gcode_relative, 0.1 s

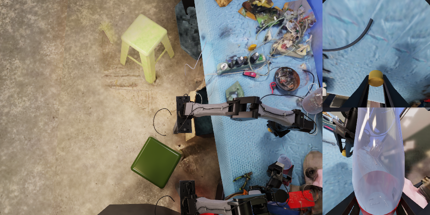R 484 -53 92, 62 78 -8, 67 -48 56, 60. L 459 130 44, 1 -4 -100, 52 -85 4, 30. Camera -133 -22 1290, 1 22 -97, 100 -2 0

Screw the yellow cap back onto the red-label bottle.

T1 G91 G1 X0.0 Y0.0 Z0.0 A0.0 B0.0 C0.0 S53.2
T2 G91 G1 X-5.7 Y-6.0 Z18.8 A-2.5 B-1.5 C2.7 S23.4
